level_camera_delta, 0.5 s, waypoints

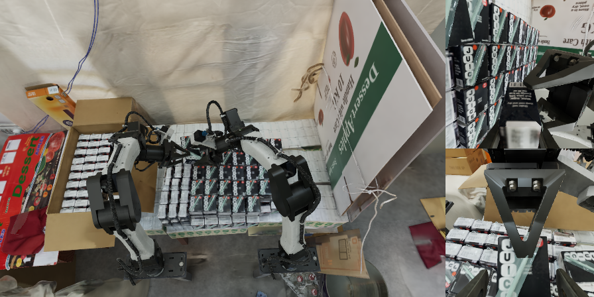R -95 804 424, -88 45 -14, -16 1 99, 67. L -133 803 420, 89 43 15, 42 -90 9, 32. Camera 967, 0 87 49, 100 0 0

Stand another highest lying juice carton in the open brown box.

R524492514495519494501 L444484480487484510494
